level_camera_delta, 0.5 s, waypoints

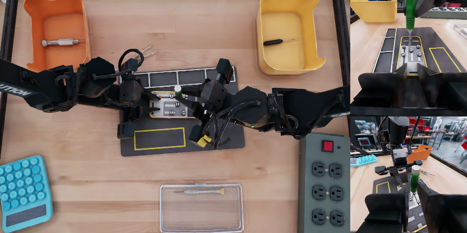R 10 607 166, -85 39 34, 37 -1 93, 14. L -54 684 165, 83 56 -2, -2 0 -100, 21. Camera 699, -1 98 19, 100 1 0

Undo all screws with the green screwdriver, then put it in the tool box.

R495499493499548500486 L499503500500500502499
